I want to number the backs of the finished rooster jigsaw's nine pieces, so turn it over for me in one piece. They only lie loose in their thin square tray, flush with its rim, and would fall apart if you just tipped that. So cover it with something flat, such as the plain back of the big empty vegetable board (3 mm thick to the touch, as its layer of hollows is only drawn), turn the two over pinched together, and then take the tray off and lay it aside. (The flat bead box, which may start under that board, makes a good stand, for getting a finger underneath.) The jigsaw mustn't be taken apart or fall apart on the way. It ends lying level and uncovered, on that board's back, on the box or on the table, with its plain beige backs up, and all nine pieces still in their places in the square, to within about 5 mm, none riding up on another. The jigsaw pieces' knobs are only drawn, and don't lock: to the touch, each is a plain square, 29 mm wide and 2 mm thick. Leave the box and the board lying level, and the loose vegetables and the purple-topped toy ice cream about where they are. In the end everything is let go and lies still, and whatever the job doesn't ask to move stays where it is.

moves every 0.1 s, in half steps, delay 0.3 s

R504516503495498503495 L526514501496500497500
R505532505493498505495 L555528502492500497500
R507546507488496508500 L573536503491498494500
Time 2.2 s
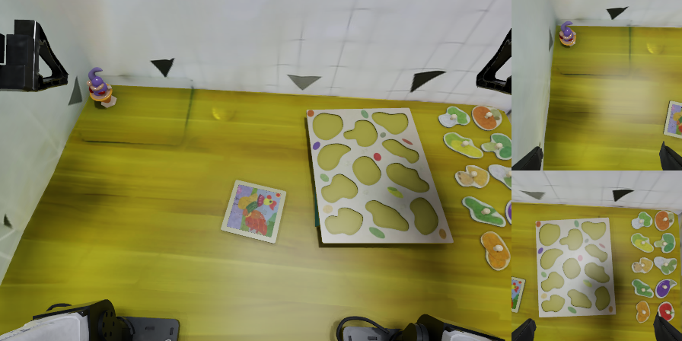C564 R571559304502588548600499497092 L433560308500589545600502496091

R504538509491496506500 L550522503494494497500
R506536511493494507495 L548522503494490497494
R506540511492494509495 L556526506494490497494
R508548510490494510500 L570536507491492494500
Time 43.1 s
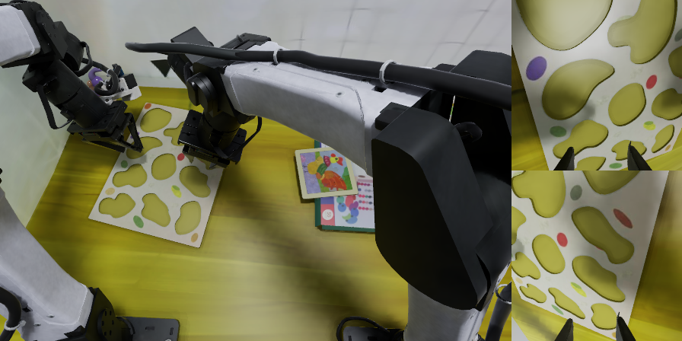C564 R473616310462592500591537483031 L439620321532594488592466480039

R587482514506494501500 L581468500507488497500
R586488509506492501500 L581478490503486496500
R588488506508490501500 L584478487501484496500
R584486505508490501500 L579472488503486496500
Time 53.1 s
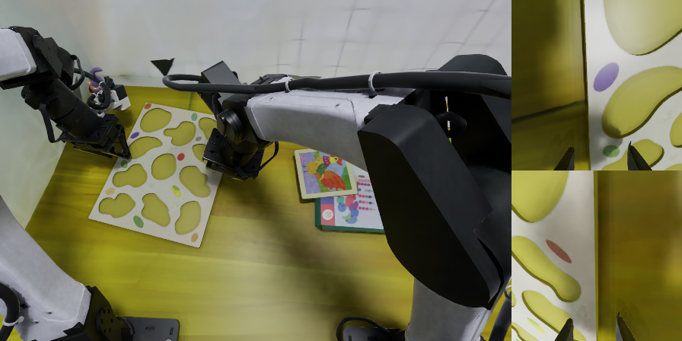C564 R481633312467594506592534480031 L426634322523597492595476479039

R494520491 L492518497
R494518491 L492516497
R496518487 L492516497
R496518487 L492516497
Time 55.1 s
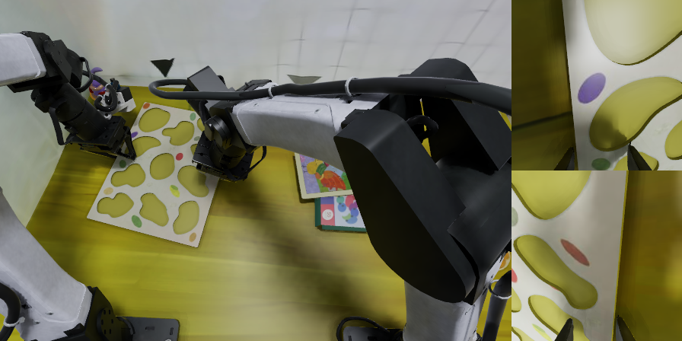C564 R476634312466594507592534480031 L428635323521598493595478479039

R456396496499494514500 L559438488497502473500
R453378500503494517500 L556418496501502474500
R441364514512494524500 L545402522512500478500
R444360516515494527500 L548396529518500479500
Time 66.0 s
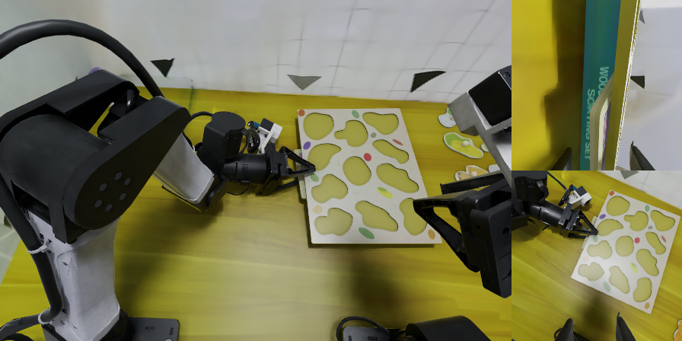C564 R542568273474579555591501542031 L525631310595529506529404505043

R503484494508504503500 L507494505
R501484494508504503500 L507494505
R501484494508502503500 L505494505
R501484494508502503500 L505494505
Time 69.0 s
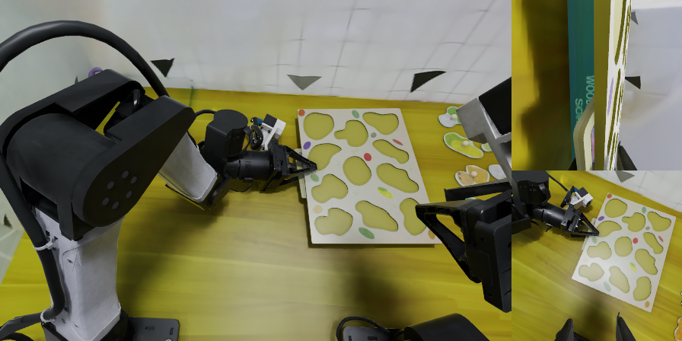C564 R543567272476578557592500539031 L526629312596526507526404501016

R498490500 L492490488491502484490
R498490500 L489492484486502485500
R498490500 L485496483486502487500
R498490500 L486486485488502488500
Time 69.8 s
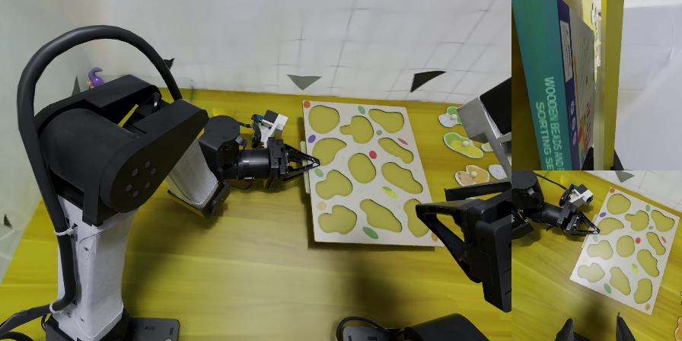C564 R543567272475578558592500539031 L528621312599508507509400497008

L485494495492500497500
L486496498
L486498498
L486502498
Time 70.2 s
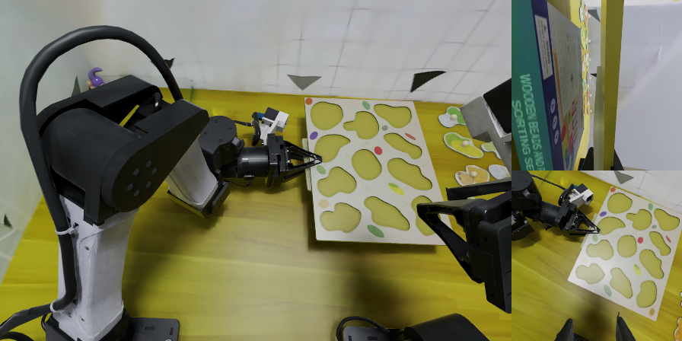C564 R543567272475578558592500539031 L528618311600505505505400500008

L486502498
L486502498
L486502498
L486502498
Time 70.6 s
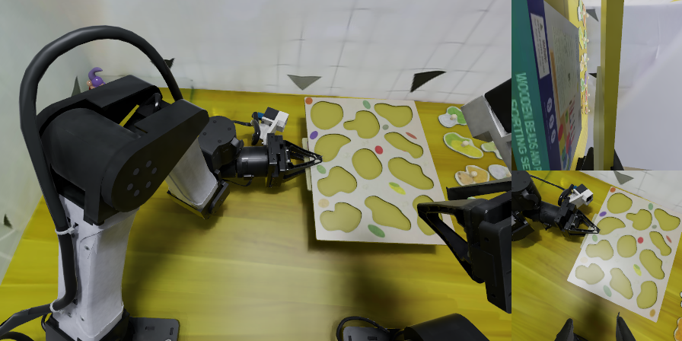C564 R543566272475577558592500539031 L528618311600504505504400501008

L490500500
L494498501
hold
hold
hold
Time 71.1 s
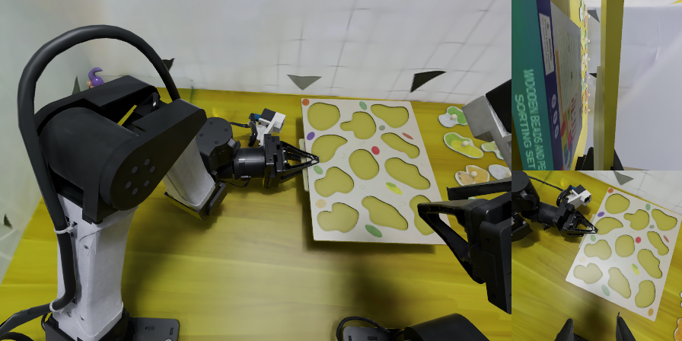C564 R543566272475577558592500539031 L526618311600505506504400502008

L498478500516500501500
L498458500532502502500
L500436500548502503500
L501412504563502499500
L501408504569504498500
L502418502569504500500
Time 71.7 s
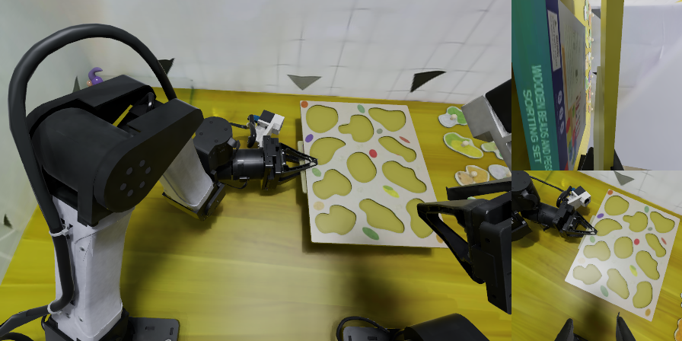C564 R543566272475577558592500539031 L526617310600507505508400497008

L500424500569504500500
L502422500571504499500
L502420502571504499500
L502422502571502499500
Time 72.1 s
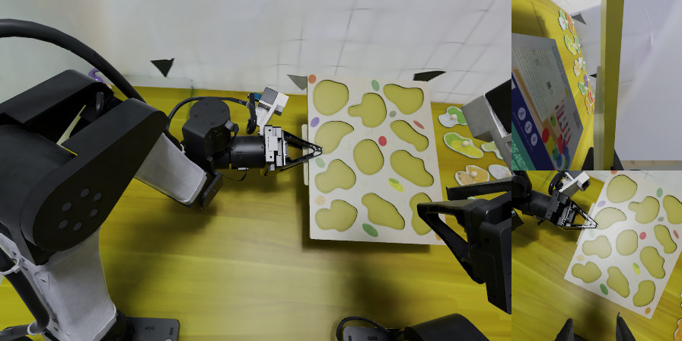C564 R543566272475577558592500539031 L526607311600507505509405470008

L503422505571504499500
L505420507573504499500
L504420509574504497500
L506416509576504495500
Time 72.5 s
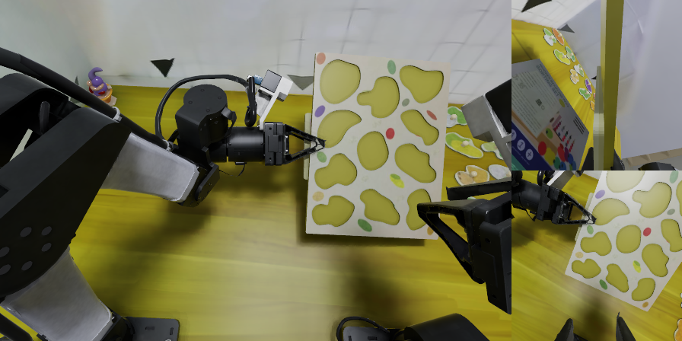C564 R543566272475577558592500539031 L525600310600508505509417445008

L506418509576504495500
L504424509576504497500
L504428509576504497500
L505430507576504497500
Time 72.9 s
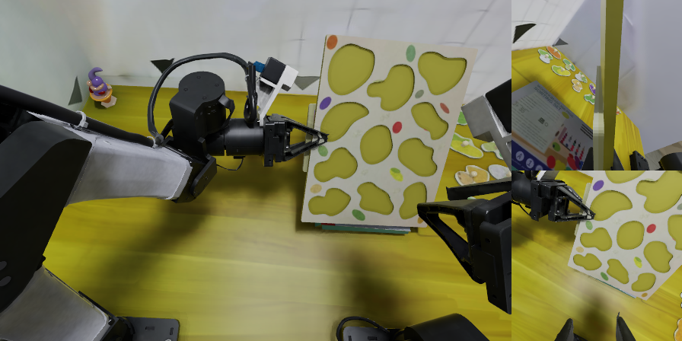C564 R543566272475577558592500539031 L525594310600508505509435424008

L504434509576504497500
L504440509576502497500
L504448511574502497500
L504454511573500499500
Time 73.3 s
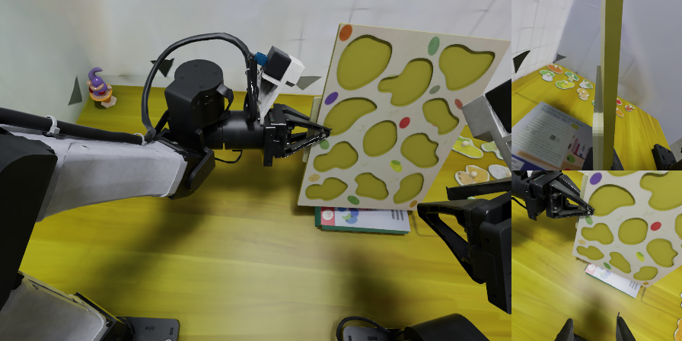C564 R543566272475577558592500539031 L525590310600508504507460409008

L504460513573500499500
L503466515573498499500
L503474517573496499500
L503478517573496501500
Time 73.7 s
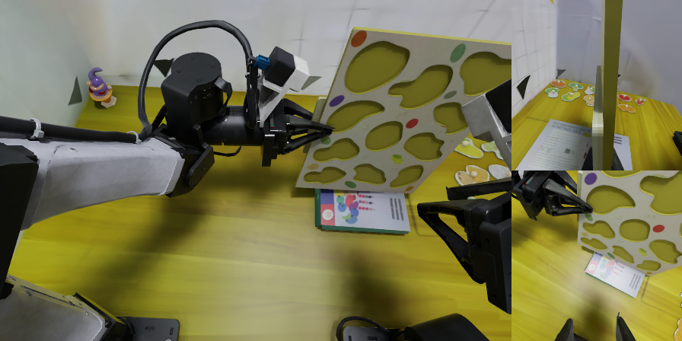C564 R543566272475577558592500539031 L526587309600507502502487401008

L503486517573496501500
L503492515571498501500
L504502513567498500500
L502514513565498502500
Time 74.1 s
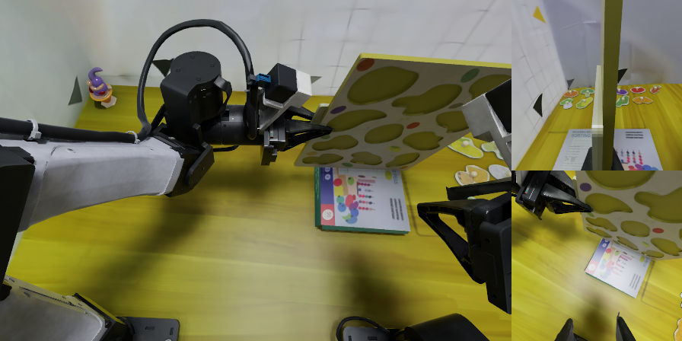C564 R543566272475577558592500539031 L526587310600507503502518402008

L502530511560498503500
L501538508560498505500
L501542508558498504500
L499544506560498505500
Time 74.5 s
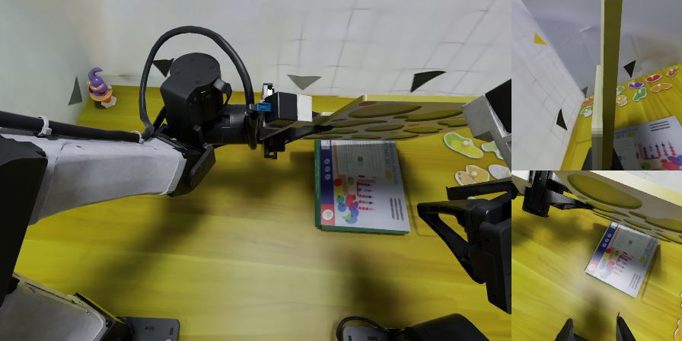C564 R543566272475577558592500539031 L526588310600504503501549413008

L499548506558498504500
L499550508558498506500
L501554508558498506500
L499554508560498505500
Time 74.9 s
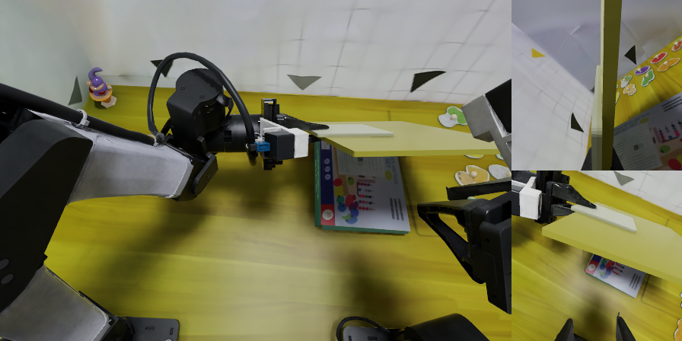C564 R543566272475577558592500539031 L526594310600504503499571430008

L499558506560498505500
L499562506558498504500
L499562508558498504500
L499562508556498506500
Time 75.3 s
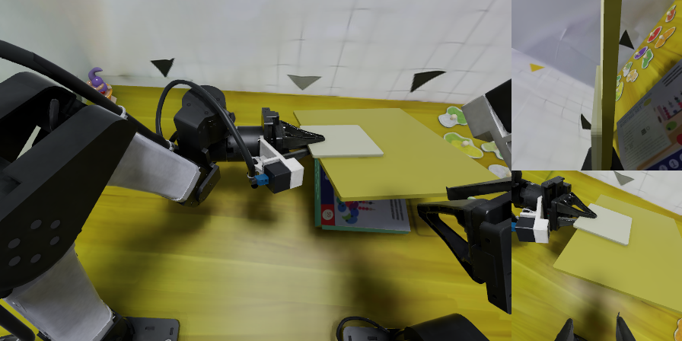C564 R543566272475577558592500539031 L526602310600505504497588453008

L499562506556498506500
L499562506558498504500
L501556506542498505500
L501552508525498507500
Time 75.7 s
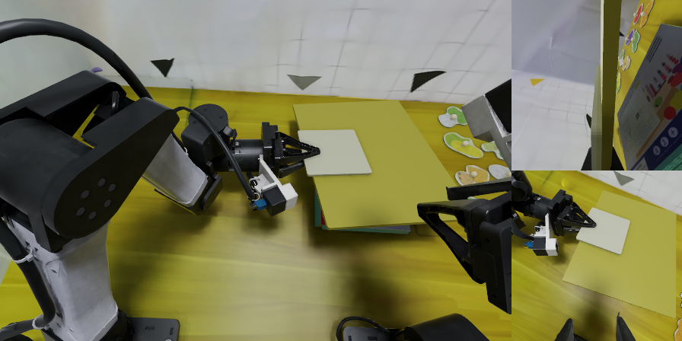C564 R543566272475577558592500539031 L526612310600505504496598480008

L502538511515496507500
L504534513511496506500
L503528515509496506500
L505526515505496507500
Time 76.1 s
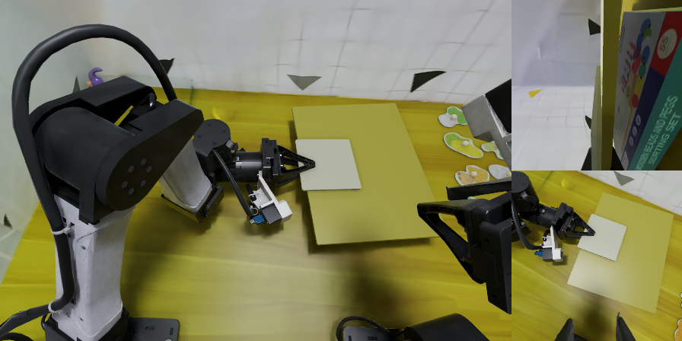C564 R543566272475577558592500539031 L525621309600508503492600494008

L505518515504496509504
L505518515502496513500
L504512513502496513514
L505500515506496511512
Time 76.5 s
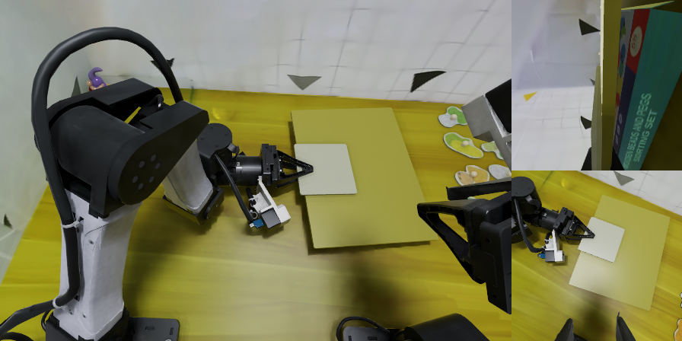C564 R543566272475577558592500539031 L525626309599512504488599496010

L506502513506496513520
L506500513508496514515
L506498513508496512521
L506496511509496508514
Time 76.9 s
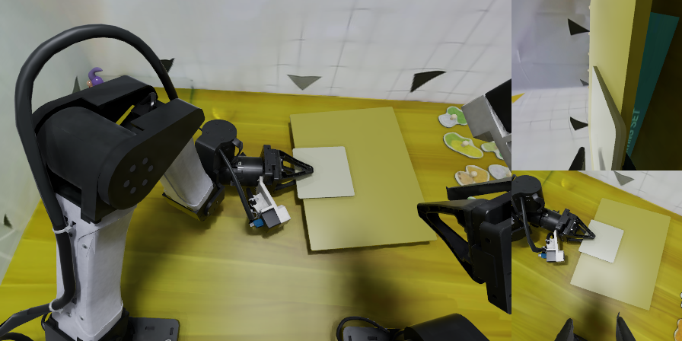C564 R543566272475577558592500539031 L525628309598518503482598494030

L508494512509498506515
L508498510505496505509
L508500510504496503505
L507504507
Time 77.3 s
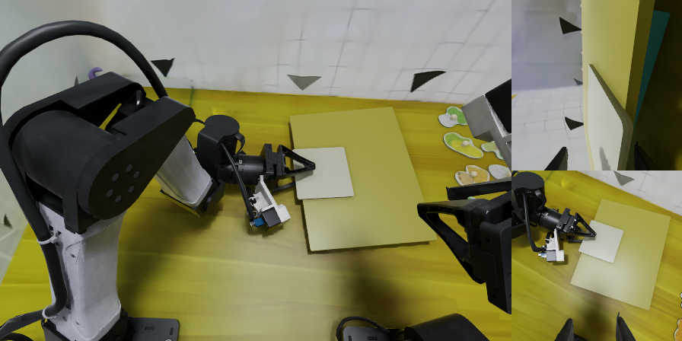C564 R543566272475577558592500539031 L524627310598522504478598497054

L507506507
L507506507
L495504507
L485502505
L483502505
L477502502
L478502498
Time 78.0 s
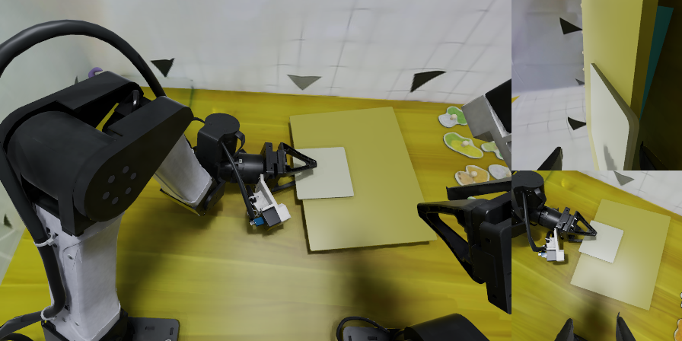C564 R543566272475577558592500539031 L524627310598522504478598498059

L478500496
L481500494
L481500493
L481500493
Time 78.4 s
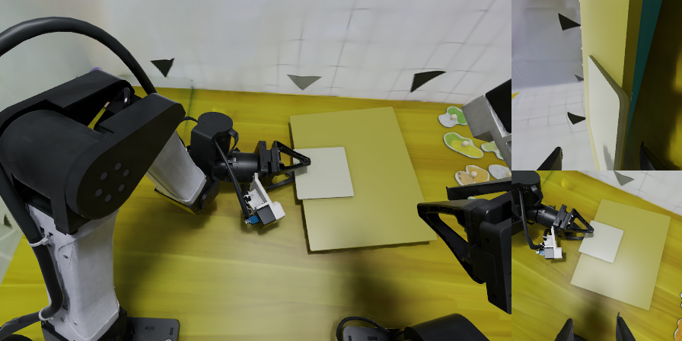C564 R543566272475577558592500539031 L521627311597522506478597498059

L485500491
L491500492
L495500493
L495500493
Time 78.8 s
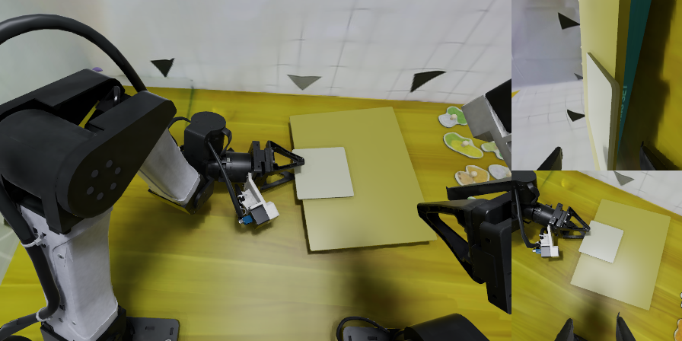C564 R543566272475577558592500539031 L518627311597522506478597498059

L497500493
L497500493
L497500493
L497500493
L497500493
L497500495
hold
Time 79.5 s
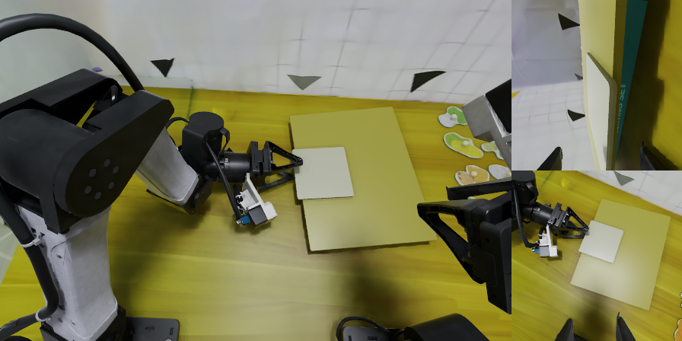C564 R543566272475577558592500539031 L518627311597523506477597498059

hold
hold
L506500501
L512498500
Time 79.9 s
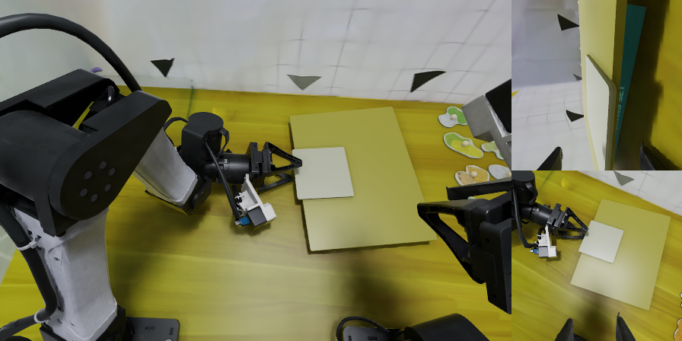C564 R543566272475577558592500539031 L518627310597523506477597497059

L512498500
L512500500
L509500504
L509500504
L509500504
L509500504
L509500504
L509498504
L509500504
L509500504
L509500504
L509500504
L509498504
L507500505
L507500505
L507500505
L507500505
L507500505
L508500503
L506500503
L504500503
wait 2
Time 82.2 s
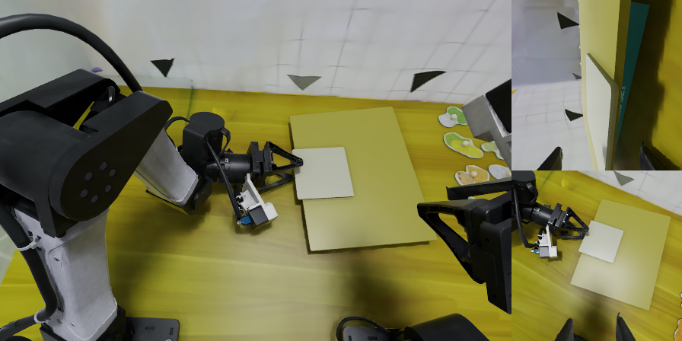C564 R543566272475577558592500539031 L518627311597524506477597496059

L502500502502502500460
L502500500502502500460
L500500498502502500467
L500502498502502500485
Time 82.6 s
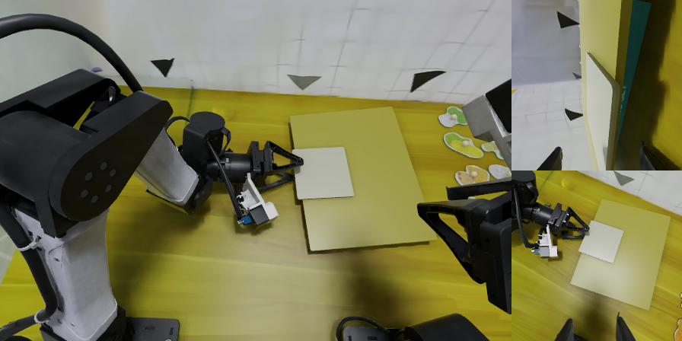C564 R543566272475577558592500539031 L518627311597523507477597497038

L500502498500502500495
hold
hold
L501502496
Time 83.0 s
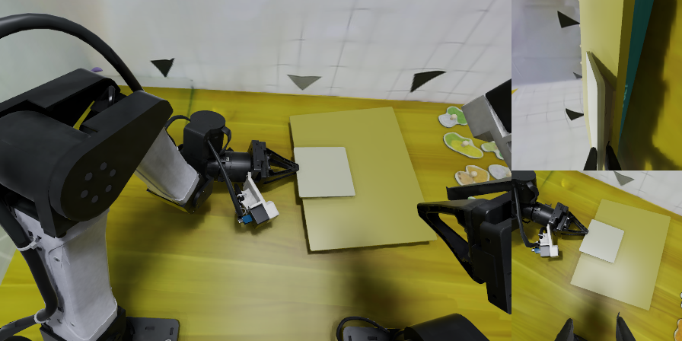C564 R543566272475577558592500539031 L519627312597523507477597497005

L501502496500502500506
L501502496
L501502496
L501502496
L501502496
L501502496
L501502496
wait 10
L502480500501500494500
L506458501501500486500
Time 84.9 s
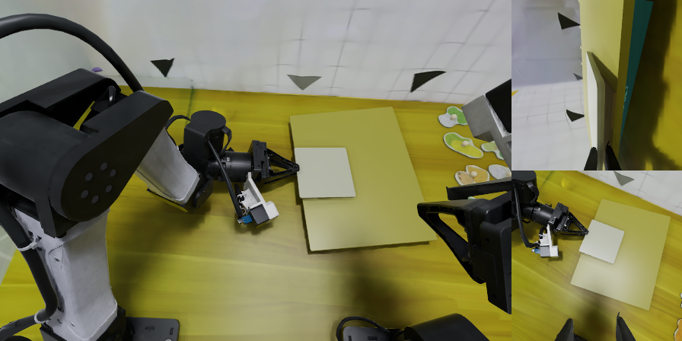C564 R543566272475577558592500539031 L519627311597523506477597497005

L508440501500498480500
L507436497494498479500
L479444502489490482500
L456450508486480485500
L430466518487472492500
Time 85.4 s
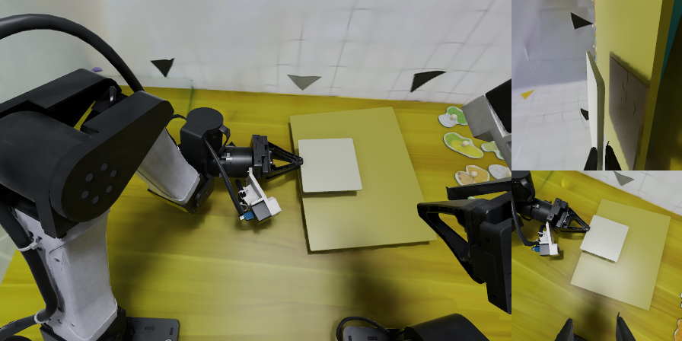C564 R543566272475577558592500539031 L520618312599512507488599503005

L412472535492462497500
L416478538498462500500
L416482538502462500500
L412482539504460501500
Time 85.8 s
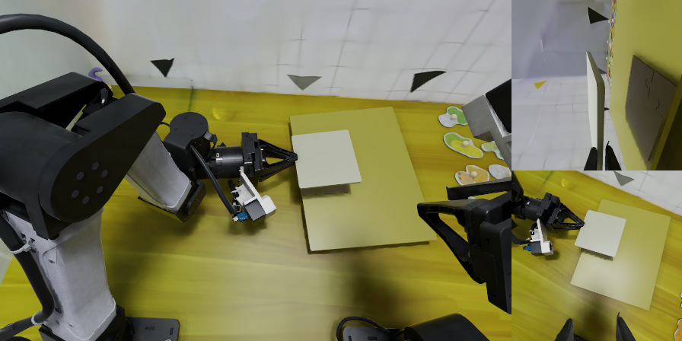C564 R543566272475577558592500539031 L512616313598510516491599495005

L416482538504462503500
L414482537506460503500
L410484539508460503500
L414488535506462503500
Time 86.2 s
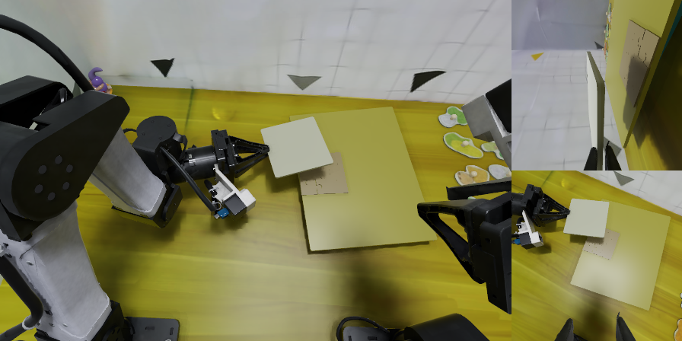C564 R543566272475577558592500539031 L501616317595511530491599492005

L417500534504462509500
L417510532504462513500
L434530527501470516500
L454540520500478520500
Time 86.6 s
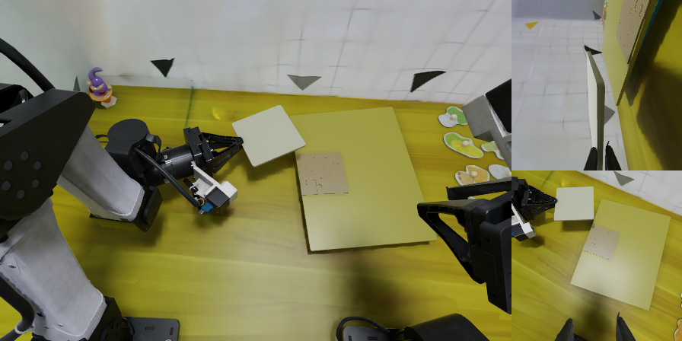C564 R543566272475577558592500539031 L489617321588514545490599489005

L472550511498486520500
L476556510498488522500
L479544513499490516515
L481522515504490511515
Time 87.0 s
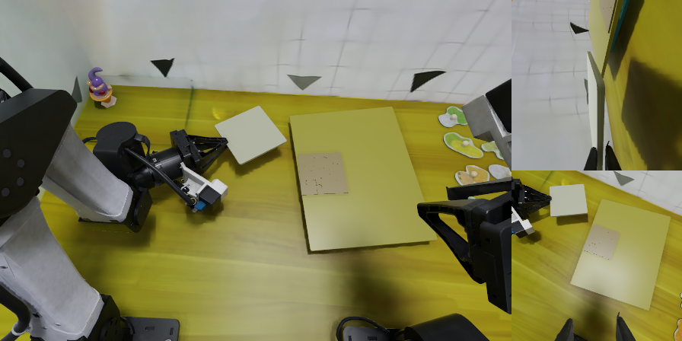C564 R543566272475577558592500539031 L483623323583523551483597484005

L485506518507492507532
L485502516505492505524
L472498507506492503511
L460498495504492503500
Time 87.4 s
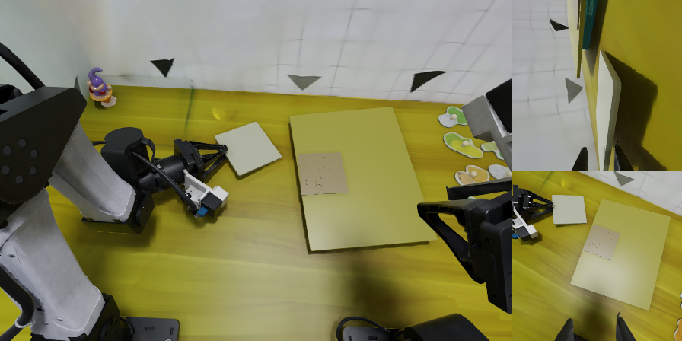C564 R543566272475577558592500539031 L482629323581529552478596481031

L452490487504492503500
L454482475
L467452480506498501510
L476430488508498501510
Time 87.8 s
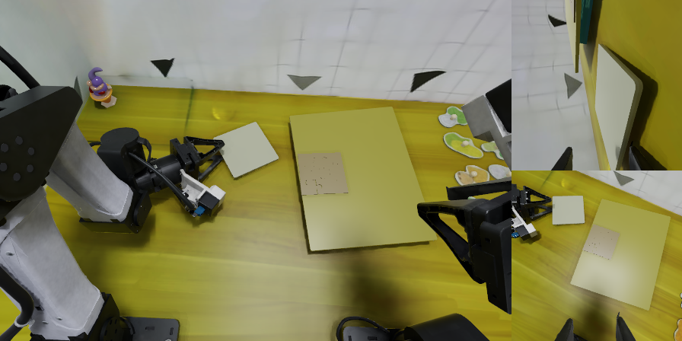C564 R543566272475577558592500539031 L478630323579530554477595480042

L483414493512500500512
L483414495512498500507
L486442498510498500500
L487462504510498502500
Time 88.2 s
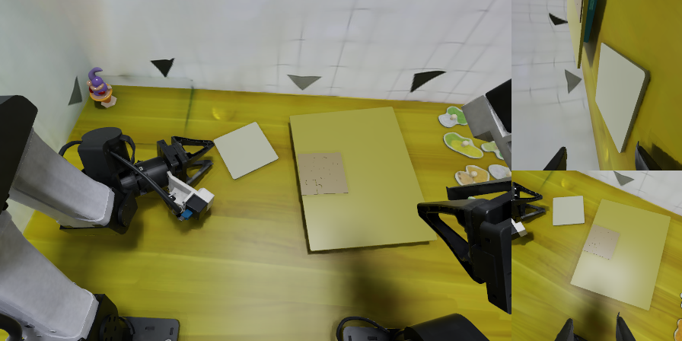C564 R543566272475577558592500539031 L475623320579531553477595478055

L487484504506496501500
L486482508510496502500
L486480510510496502500
L486480510510496502500
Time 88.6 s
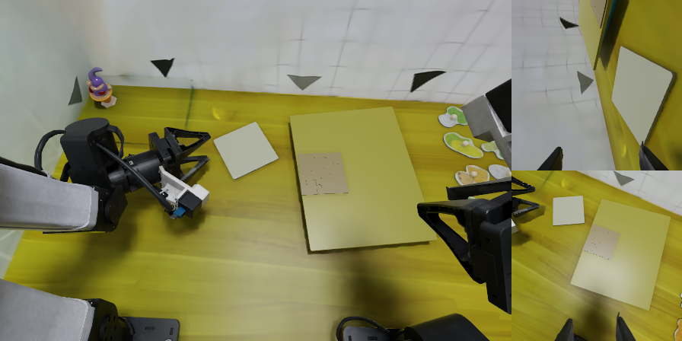C564 R543566272475577558592500539031 L475618318580531552477595478058

L486480510510494502500
L486480510510494500500
L486480510510494500500
L486482508508494501500
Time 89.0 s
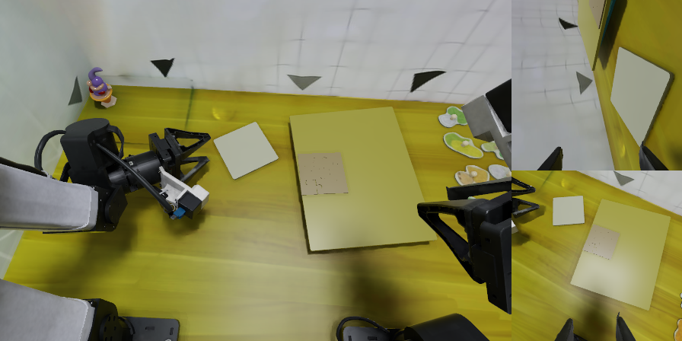C564 R543566272475577558592500539031 L475618318580531552477595479058

L487486506504494501500
L487486506504494501500
L486484508506494501500
L486484508506494501500
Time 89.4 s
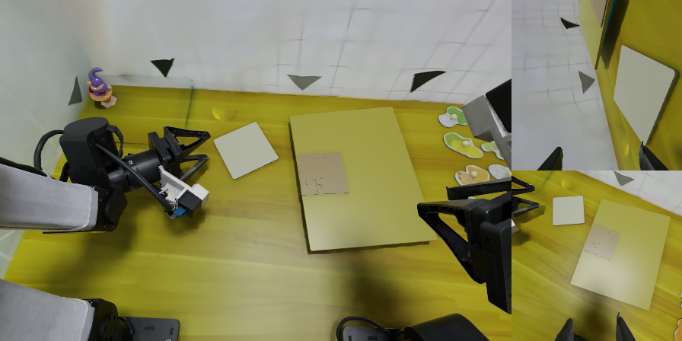C564 R543566272475577558592500539031 L475618319580530553477595481058

L486484508506494501500
L486484508506494501500
L486484508506494501500
L486484508506494501500
L489488506506496501500
L493494505
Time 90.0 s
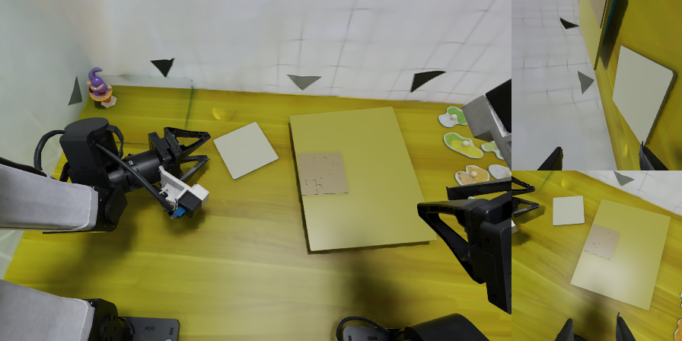C564 R543566272475577558592500539031 L475617319579530553477595481058

L496498501
hold
hold
hold
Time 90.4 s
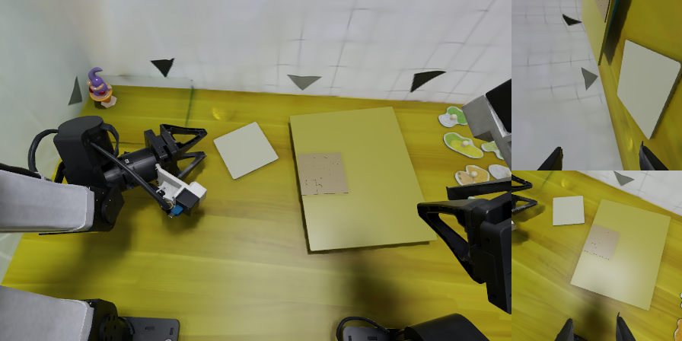C564 R543566272475577558592500539031 L474616320579529554477596482058

hold
hold
hold
hold
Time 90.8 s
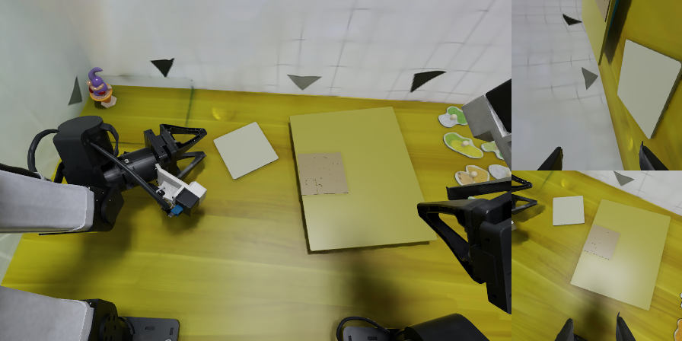C564 R543566272475577558592500539031 L474616320579529555477596482058

hold
hold
hold
hold
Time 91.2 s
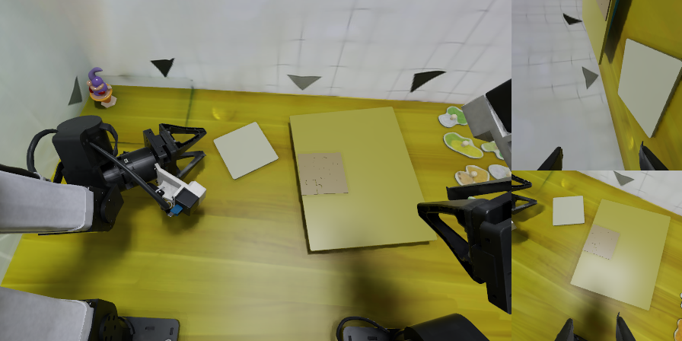C564 R543566272475577558592500539031 L474616320579529555477596483058

hold
hold
hold
hold
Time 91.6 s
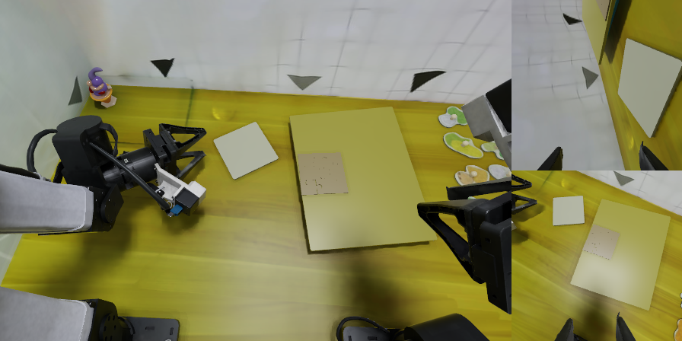C564 R543566272475577558592500539031 L474616320579529555477596483058

done
